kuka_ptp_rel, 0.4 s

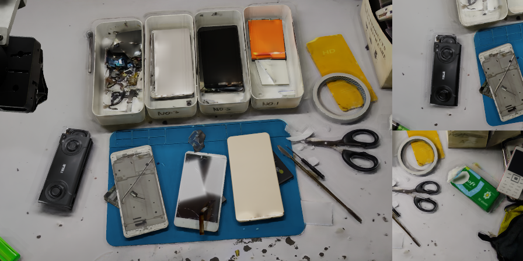R joints -14 76 99 -84 -7 -12, 272 -277 322, 49 0 -87, 0 -100 0, 93. L joints -1 80 90 -80 2 4, 285 215 260, 34 -4 -94, -10 -100 1, 44. Camera -4 5 704, 48 4 -88, 1 -100 -4

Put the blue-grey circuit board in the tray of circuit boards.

L: PTP_REL {A1 -6.62, A2 4.17, A3 -2.61, A4 3.05, A5 -1.59, A6 -4.38}
L: GRIP(42.9)
